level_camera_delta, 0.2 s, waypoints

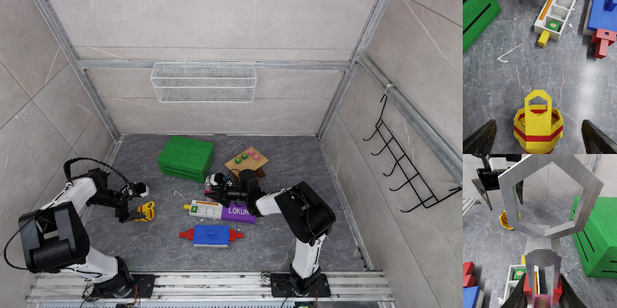R -81 763 450, -95 24 20, 21 -2 98, 27. L -342 782 396, 62 77 17, 27 0 -96, 88. Camera 877, 1 76 65, 100 -1 0

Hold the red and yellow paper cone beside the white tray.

R480501475499501500493 L500499500500500500501
